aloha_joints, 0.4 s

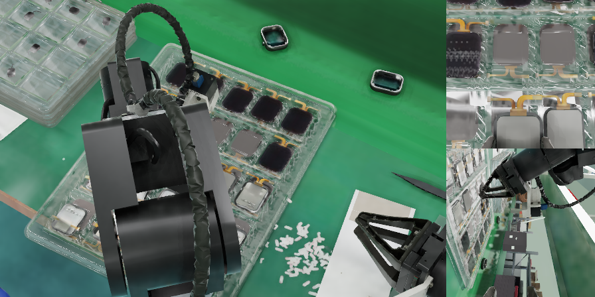R joints 17 109 20 83 -66 -100, 253 81 122, 12 99 -4, -7 5 100, 24. L joints 45 87 37 -13 23 36, 268 331 42, 57 2 -82, 5 -100 1, 33. Camera -201 -10 864, 50 31 -81, 53 -85 0
[0.787, 1.518, 0.648, -0.231, 0.397, 0.633, 0.36, 0.297, 1.895, 0.342, 1.450, -1.150, -1.746, 0.25]

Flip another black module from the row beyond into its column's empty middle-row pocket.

[0.787, 1.524, 0.650, -0.184, 0.376, 0.624, 0.25, 0.297, 1.895, 0.342, 1.450, -1.150, -1.746, 0.26]
